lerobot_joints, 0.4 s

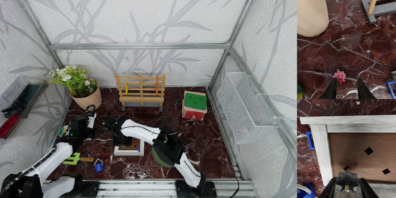R joints 61 126 106 -65 -2 60, 221 88 72, 3 9 -100, 0 -100 -9, 37. L joints -5 65 30 -9 0 6, 315 271 108, 71 -7 -70, -18 -98 -8, 31. Camera -111 -71 898, 63 1 -78, 0 -100 -1
{"right_j1.pos": 60.8, "right_j2.pos": 126.5, "right_j3.pos": 105.9, "right_j4.pos": -65.2, "right_j5.pos": -1.7, "right_j6.pos": 60.0, "right_grip.pos": 40, "left_j1.pos": -5.5, "left_j2.pos": 64.8, "left_j3.pos": 29.7, "left_j4.pos": -9.2, "left_j5.pos": -0.2, "left_j6.pos": 5.9, "left_grip.pos": 33}

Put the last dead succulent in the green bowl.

{"right_j1.pos": 55.5, "right_j2.pos": 112.7, "right_j3.pos": 97.2, "right_j4.pos": -69.9, "right_j5.pos": 1.2, "right_j6.pos": 54.5, "right_grip.pos": 0, "left_j1.pos": -11.1, "left_j2.pos": 69.5, "left_j3.pos": 38.3, "left_j4.pos": -21.9, "left_j5.pos": 0.4, "left_j6.pos": 13.9, "left_grip.pos": 32}
